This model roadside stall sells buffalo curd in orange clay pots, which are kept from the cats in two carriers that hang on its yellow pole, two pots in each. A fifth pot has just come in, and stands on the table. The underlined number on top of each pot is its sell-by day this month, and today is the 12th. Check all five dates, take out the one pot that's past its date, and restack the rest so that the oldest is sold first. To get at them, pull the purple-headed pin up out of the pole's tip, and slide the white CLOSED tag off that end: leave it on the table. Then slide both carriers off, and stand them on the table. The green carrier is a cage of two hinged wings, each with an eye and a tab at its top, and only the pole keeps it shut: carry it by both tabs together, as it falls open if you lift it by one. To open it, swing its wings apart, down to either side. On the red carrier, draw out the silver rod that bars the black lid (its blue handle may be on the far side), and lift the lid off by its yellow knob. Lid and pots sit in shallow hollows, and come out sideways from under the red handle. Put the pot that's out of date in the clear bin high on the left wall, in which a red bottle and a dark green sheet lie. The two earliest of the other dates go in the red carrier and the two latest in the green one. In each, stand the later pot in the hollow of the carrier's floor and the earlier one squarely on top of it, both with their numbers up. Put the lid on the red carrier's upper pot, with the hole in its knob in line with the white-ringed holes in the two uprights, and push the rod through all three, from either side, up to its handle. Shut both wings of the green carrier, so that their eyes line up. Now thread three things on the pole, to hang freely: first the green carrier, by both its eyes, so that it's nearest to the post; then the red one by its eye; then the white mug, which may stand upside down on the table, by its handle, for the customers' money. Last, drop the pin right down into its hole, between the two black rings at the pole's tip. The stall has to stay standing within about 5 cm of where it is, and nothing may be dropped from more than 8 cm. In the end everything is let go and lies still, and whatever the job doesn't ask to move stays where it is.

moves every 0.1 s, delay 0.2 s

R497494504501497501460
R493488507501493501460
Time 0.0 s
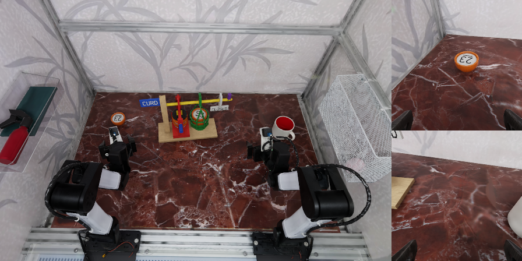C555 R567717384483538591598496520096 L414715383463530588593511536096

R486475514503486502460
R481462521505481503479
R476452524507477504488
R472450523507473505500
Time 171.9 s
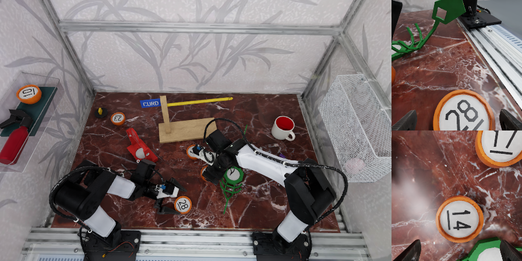C555 R516723349475596515553501585087 L487724320592534479476507403087

L482471500489486504500
L485480500490487504500
L485481503489483505500
L484483507486479506500
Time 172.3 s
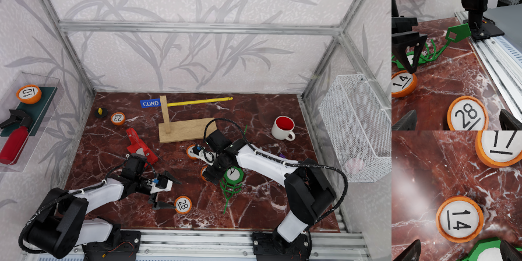C555 R516723349475596515553501585087 L483711322594533489484510402087

L481475512488474506500
L481471514489473506500
L481471516487472506500
L481470519487471506500
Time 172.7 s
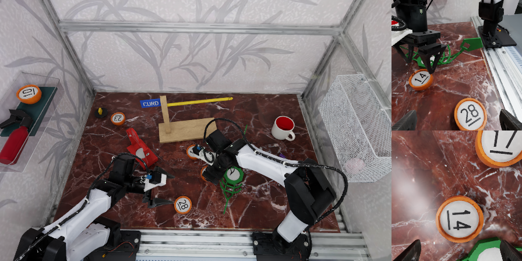C555 R516723349475596515553501585087 L479701323594534506504507400087

R495499492500499500500 L480471519488470505500
R490499484500497500500 L479472519488469505500
R483498473500496500500 L479474519489470505500
R476496465501494500500 L479474519490471504500
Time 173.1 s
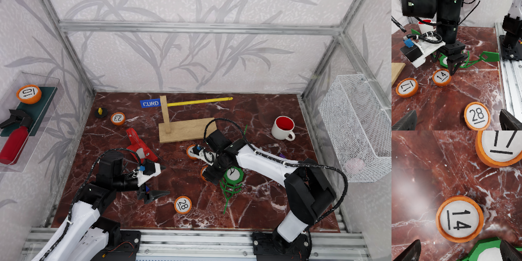C555 R516723348475596514552501585087 L474688327589537527528504404087

R479493470502496501500 L483482516492476504500
R479490471503497502500 L484484514493478504500
R479488472503498502500 L484482514494479503500
R476487469503497503500 L483478515496478503500
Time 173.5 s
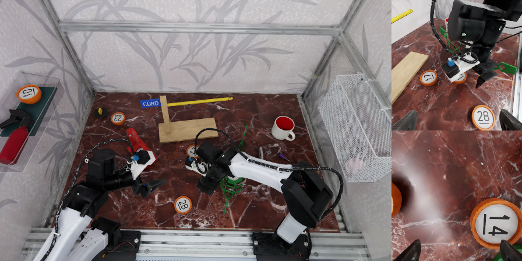C555 R509725336476596510545502589087 L470679331580541544548500412087

R475487466503496503500 L483475516497477503500
R475487466503497503500 L482475516497477503500
R476486469503497503500 L482477517496477503500
R479486474503498503500 L481478518496477503500
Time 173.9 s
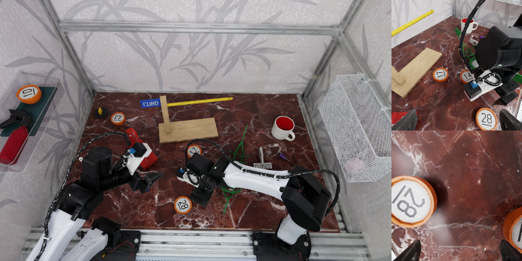C555 R501725325475597508539502592087 L467671333571543556562500421087

R481486481503499503500 L482481517496478503500
R482485486503500503500 L482483515497480502500
R483485489503500503500 L483485514497482502500
R488488494503501503500 L487491511498486501500
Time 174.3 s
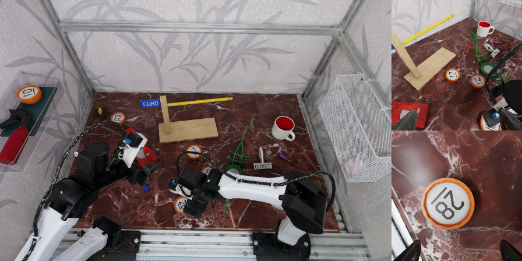C555 R496724316474596507535502594087 L463663336560546566574500433087

R493491498502501501500 L490492510498488501500
R496492501 L491493508499490501500
R496492501 L491490509499490501500
R495492501 L492488509500490501500
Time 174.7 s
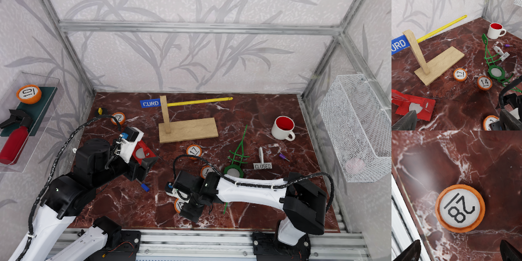C555 R494723314473596508535502594087 L461661338553548570580499439087

R495492502 L492489508500490501500
R496493501 L492490508500491501500
R498496500 L492492508500491500500
L494494507501493500500
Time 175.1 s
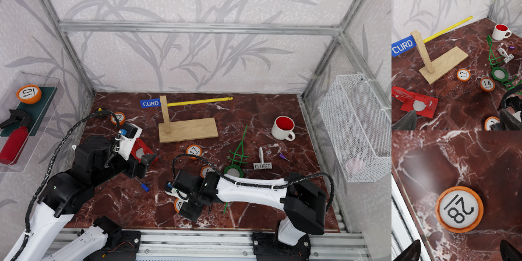C555 R493721315472596509535501594087 L460658339549549572583500444087

L496496506501494500500
L497496506501496500500
L497496506501496500500
L497496506500496500500
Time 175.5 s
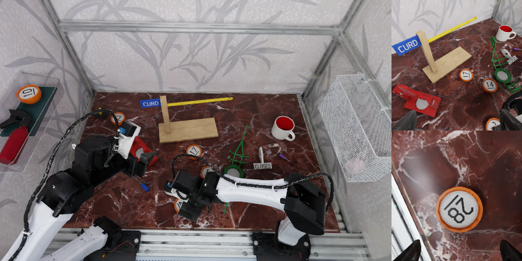C555 R493721315473596509535501594087 L459657339547549573584500446087

L498496505501497500500
L498497503
L498498501
L499498501
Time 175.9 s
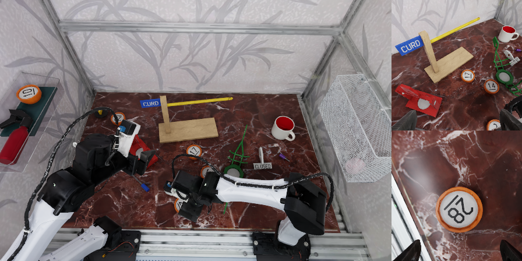C555 R493721315473596509535501594087 L459657340545549575586500448087

L500498500
L501498500
hold
hold
L500498500
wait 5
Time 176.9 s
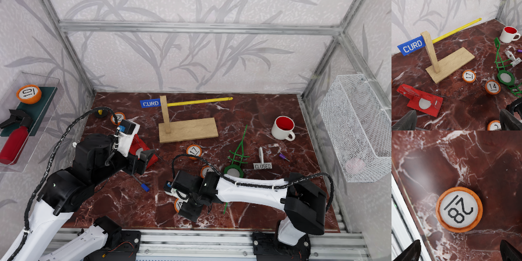C555 R493721315473596509535501594087 L458656340545548575586500449087

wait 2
R494507502
R489514503
R485521504
R484527505
R486525504
R489521503
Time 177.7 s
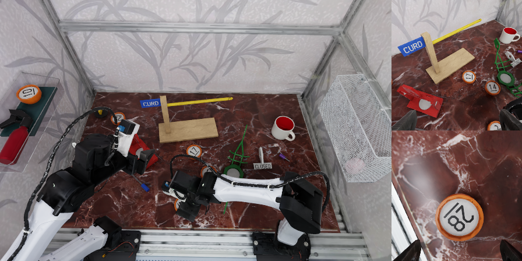C555 R490725316473596510535501594087 L458656340545548575586500449087

R491518503
R494517502
R497516501
R500517500
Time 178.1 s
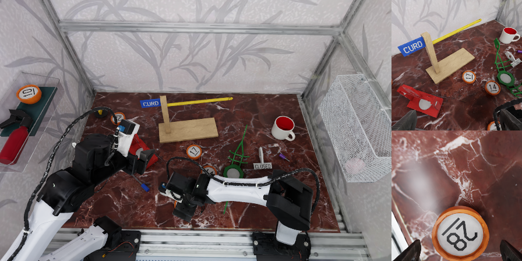C555 R487729317471595510535501594087 L458656340545548575586500449087

R502518499
R503521499
R504523499
R506523498499500497500
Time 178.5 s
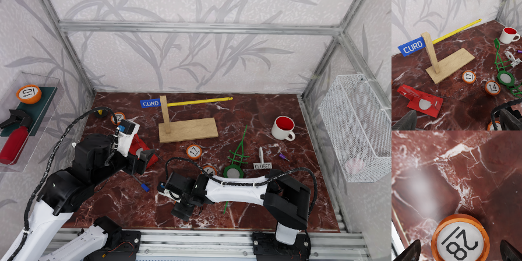C555 R485729317469595511535501594087 L458656340545548575586500449087

R508521497499500496500
R508518497499501496500
R507516497499500496500
R508516497499500496500
